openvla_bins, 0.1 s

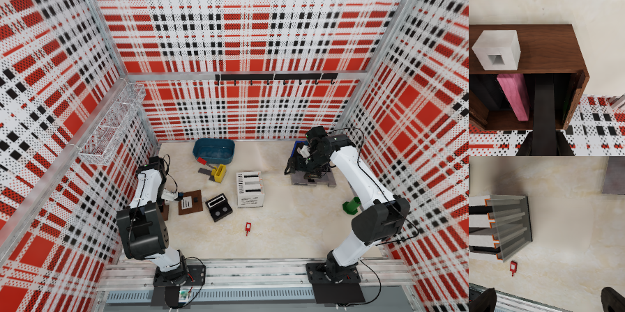R 264 78 815, -33 48 81, 94 21 26, 90. L -358 208 840, -39 64 67, 14 76 -64, 15. Camera 896, 0 -65 -76

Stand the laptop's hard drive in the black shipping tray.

128 128 128 128 128 128 255 127 128 128 128 128 128 0
